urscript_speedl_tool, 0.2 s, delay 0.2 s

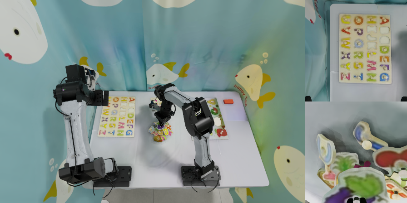R 52 871 376, -14 91 -38, 73 35 58, 8. L -258 619 391, -1 89 45, 100 2 -1, 95. Camera 930, 0 85 52, 100 0 0

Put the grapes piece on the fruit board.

speedl(in_tool([-0.001, 0.001, -0.002, -0.01, 0.01, 0.00]), a=5) # right
rq_move(255) # right
speedl(in_tool([0.000, 0.000, 0.000, 0.00, 0.00, 0.00]), a=5) # left
rq_move(0) # left
